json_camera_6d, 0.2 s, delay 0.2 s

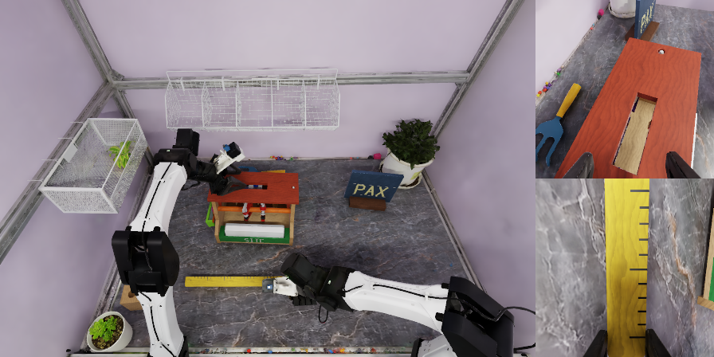R 73 306 809, -30 26 92, -1 -96 27, 27. L -87 1 830, 79 17 59, 30 74 -61, 52. Camera 872, -2 -64 -77
{"right": {"position": [0.073, 0.306, 0.809], "rotation": [-0.955, -0.075, -0.286, -0.005, -0.962, 0.271], "gripper": 0.027}, "left": {"position": [-0.087, 0.001, 0.830], "rotation": [0.535, -0.655, -0.534, 0.298, 0.738, -0.606], "gripper": 0.052}}

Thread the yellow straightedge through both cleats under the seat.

{"right": {"position": [0.119, 0.291, 0.805], "rotation": [-0.955, -0.042, -0.294, -0.009, -0.985, 0.173], "gripper": 0.012}, "left": {"position": [-0.087, 0.001, 0.831], "rotation": [0.536, -0.655, -0.534, 0.298, 0.738, -0.606], "gripper": 0.052}}
